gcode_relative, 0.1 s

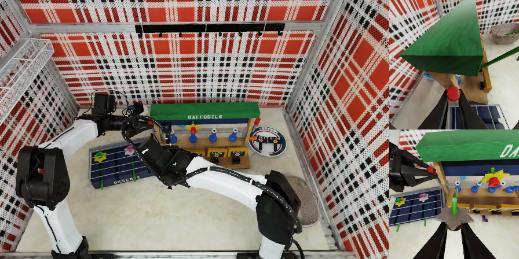R 318 26 225, 79 10 -60, 8 -100 -6, 24. L 455 109 205, 30 -85 -43, -95 -23 -20, 19. Camera -130 -72 877, 64 1 -77, 0 -100 -1

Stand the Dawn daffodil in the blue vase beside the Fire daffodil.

T1 G91 G1 X0.0 Y0.0 Z0.0 A0.0 B0.0 C0.0 S0.0
T2 G91 G1 X-4.0 Y0.2 Z-1.4 A-0.2 B-3.3 C0.0 S0.0
